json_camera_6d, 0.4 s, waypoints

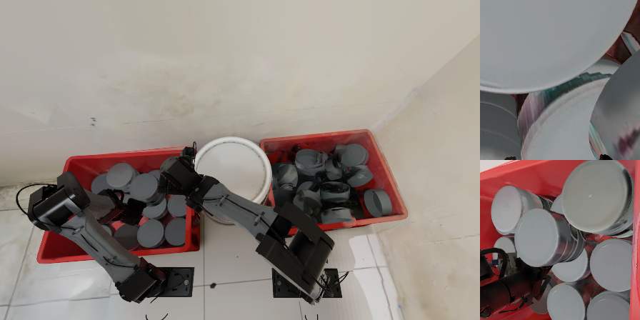R -215 70 688, -55 -5 83, 82 14 55, 91. L -453 235 942, 6 19 98, 31 -94 17, 48. Camera 1124, 2 -43 -90
{"right": {"position": [-0.215, 0.070, 0.688], "rotation": [0.140, -0.989, 0.037, 0.822, 0.137, 0.553], "gripper": 0.091}, "left": {"position": [-0.453, 0.235, 0.942], "rotation": [-0.949, -0.292, 0.117, 0.309, -0.936, 0.167], "gripper": 0.048}}

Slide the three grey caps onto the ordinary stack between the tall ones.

{"right": {"position": [-0.214, 0.071, 0.691], "rotation": [0.141, -0.989, 0.039, 0.824, 0.139, 0.549], "gripper": 0.092}, "left": {"position": [-0.455, 0.232, 0.941], "rotation": [-0.954, -0.284, 0.101, 0.297, -0.940, 0.167], "gripper": 0.049}}
